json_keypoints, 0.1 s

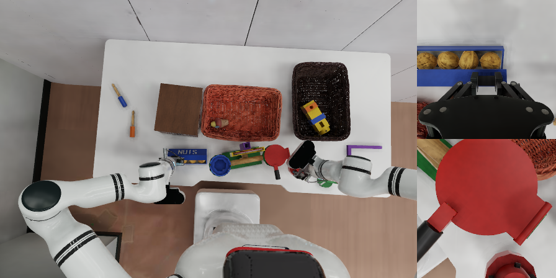R 255 -222 82, 0 0 -100, 81 -58 0, 48. L 263 249 76, 14 0 -99, -4 100 -1, 22. Camera 275 115 955, 8 1 -100, 5 -100 -1
{"right": {"points": [255.7, -222.3, 201.8, 227.9, -202.3, 81.9, 283.1, -241.7, 81.7]}, "left": {"points": [246.7, 248.8, 195.1, 262.5, 269.5, 76.1, 264.1, 227.7, 76.4]}}

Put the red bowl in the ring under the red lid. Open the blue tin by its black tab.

{"right": {"points": [255.6, -222.3, 201.9, 245.9, -215.2, 81.9, 264.9, -228.8, 81.8]}, "left": {"points": [260.6, 250.4, 198.0, 269.0, 259.9, 78.2, 270.0, 239.9, 78.4]}}
